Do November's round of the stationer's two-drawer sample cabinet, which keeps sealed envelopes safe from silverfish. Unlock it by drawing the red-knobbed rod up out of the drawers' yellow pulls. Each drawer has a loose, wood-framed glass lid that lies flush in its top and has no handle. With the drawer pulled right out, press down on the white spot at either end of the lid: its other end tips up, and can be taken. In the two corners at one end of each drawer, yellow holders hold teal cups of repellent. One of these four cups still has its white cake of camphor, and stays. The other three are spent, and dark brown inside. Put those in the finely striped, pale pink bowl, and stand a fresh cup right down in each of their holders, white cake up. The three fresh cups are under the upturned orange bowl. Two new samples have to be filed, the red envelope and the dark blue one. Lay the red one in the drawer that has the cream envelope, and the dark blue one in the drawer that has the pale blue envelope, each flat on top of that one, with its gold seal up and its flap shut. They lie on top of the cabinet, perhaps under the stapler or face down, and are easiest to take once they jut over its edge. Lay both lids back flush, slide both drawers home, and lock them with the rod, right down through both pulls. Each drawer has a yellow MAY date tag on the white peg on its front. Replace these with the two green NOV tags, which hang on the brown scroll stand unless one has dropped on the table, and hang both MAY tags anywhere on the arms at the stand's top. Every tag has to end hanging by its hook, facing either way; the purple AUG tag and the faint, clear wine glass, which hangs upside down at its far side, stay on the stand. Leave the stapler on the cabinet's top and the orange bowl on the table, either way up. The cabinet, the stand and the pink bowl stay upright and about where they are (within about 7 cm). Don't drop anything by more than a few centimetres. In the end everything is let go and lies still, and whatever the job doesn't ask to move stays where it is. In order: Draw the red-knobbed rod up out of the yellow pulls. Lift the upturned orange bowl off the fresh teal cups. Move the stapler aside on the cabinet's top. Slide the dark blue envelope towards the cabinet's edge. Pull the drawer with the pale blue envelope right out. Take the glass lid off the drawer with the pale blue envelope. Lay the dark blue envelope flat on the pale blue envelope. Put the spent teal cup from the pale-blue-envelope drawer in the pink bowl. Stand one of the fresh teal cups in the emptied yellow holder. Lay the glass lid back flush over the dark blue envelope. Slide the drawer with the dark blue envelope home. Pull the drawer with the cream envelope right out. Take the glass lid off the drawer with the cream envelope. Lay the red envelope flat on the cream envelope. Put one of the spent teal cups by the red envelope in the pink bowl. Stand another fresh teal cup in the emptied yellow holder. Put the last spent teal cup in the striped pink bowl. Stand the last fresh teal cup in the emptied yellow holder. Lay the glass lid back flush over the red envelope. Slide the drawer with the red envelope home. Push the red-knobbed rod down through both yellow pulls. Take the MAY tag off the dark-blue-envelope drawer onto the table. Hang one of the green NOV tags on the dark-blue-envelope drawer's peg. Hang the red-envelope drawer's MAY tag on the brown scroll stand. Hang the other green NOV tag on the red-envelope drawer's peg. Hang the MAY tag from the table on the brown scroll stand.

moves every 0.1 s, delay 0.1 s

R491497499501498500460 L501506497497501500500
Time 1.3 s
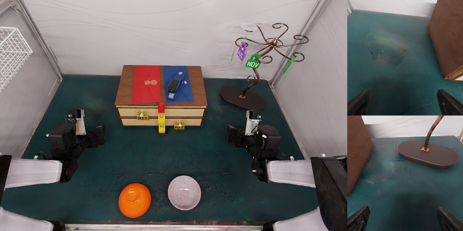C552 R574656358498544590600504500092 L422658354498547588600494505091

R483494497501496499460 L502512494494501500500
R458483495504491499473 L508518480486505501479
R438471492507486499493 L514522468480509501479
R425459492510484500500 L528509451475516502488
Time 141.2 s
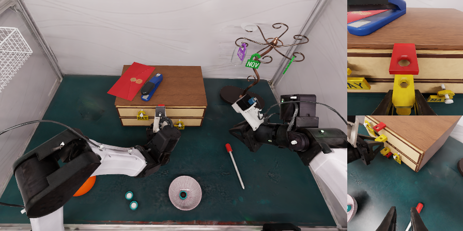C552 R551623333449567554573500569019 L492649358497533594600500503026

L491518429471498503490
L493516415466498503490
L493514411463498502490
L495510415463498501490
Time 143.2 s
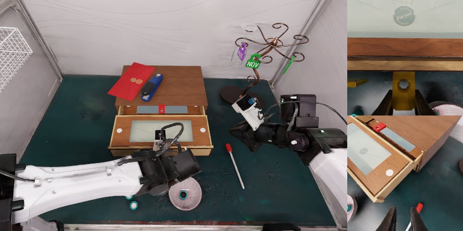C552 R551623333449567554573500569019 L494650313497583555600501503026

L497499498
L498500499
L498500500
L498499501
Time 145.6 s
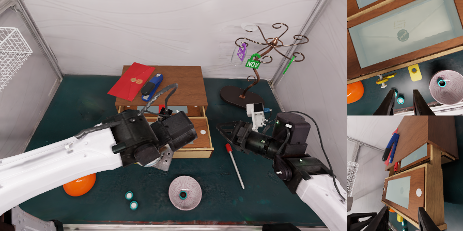C552 R539622332428533561545589505039 L487624315497592539591519462018

R487480500495500520500 L463501527481554523489
R490483500499499512500 L462511529481556519492
R492486500501498507500 L463514531481557515495
R494489500503498504500 L463514532483556510500
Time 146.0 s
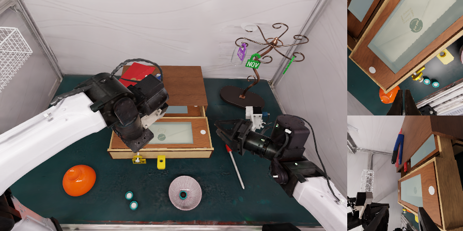C552 R537620332425526561531595497039 L472623324495597523560521423000

R494490500503498503500 L463512534485555505500
R495491500504498502500 L468509532488549502500
R495492500504498502500 L473506530491542499500
R496493500503498501500 L484505523494533499500
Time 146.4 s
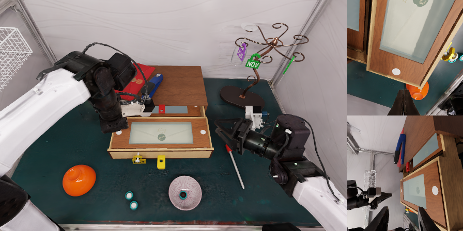C552 R536619332424524560529596499039 L459623333500599511523511403000

R497496500 L491506517496524499500
R499498500 L497508511497516500500
R500498500 L500509509497510501500
L501509509498506501500
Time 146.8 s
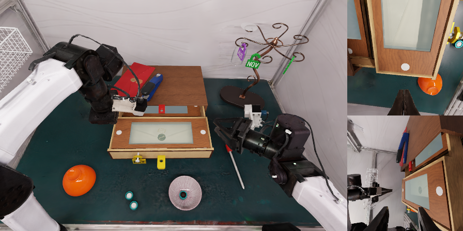C552 R535618332423523560528596500039 L457622335504600509505509401000

L501509509498503501500
L500510509
L500509509
L499508508
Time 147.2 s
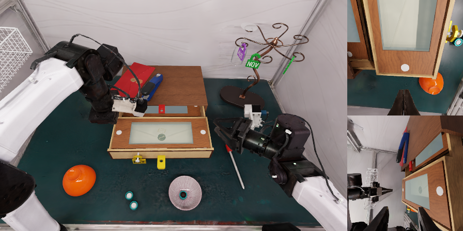C552 R535618332423523560528596500039 L457623336504600507503507400000

L500505506
L500501504
L500499503
L500499502
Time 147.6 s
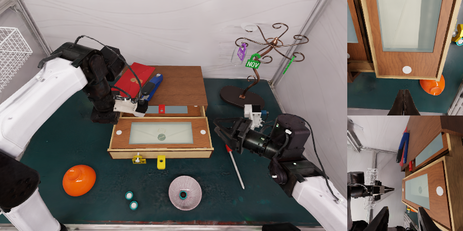C552 R535618332423523560528596500039 L457624337503600506502506400000

hold
hold
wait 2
L500508501
L500517503
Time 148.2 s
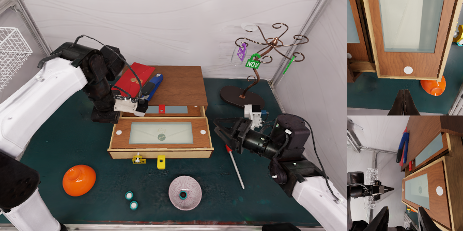C552 R535618332423523560528596500039 L457624338504600507502507400000

L499529499497500502500
L498537495494500503500
L498532495495500503500
L498526496496500502500
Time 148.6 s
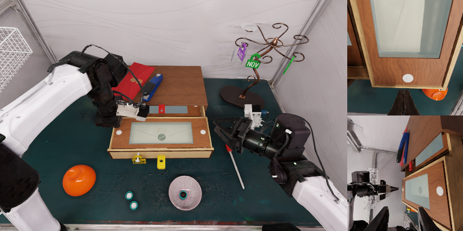C552 R535618332423523560529596501039 L457633337502600503502503400000

L499520496498500502500
L498517495
L498516494
L498514493
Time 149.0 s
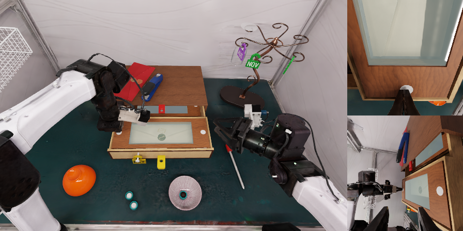C552 R535618332423523560529596501039 L457637337502600502502502400000

L498515491498500501500
L497517490497500502500
L497517490496500502500
L498516490495500502500
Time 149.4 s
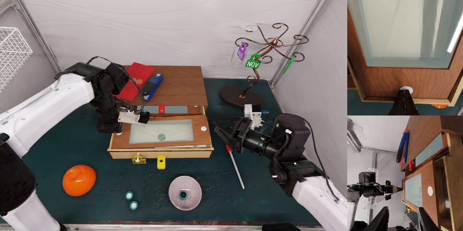C552 R535618332423523560529596501039 L457638337502600505502505400000

L498514490495500502500
L498512490495500502500
L498512490495500502500
L498512490495500502500
